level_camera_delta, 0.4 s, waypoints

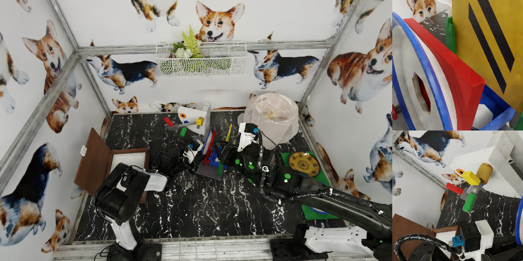R 73 559 400, -53 25 81, 70 67 25, 35. L 18 767 489, 77 27 57, 59 2 -81, 19. Camera 894, -1 77 63, 100 1 0

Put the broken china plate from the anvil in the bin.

R500500500500500500501 L502494503501500499499
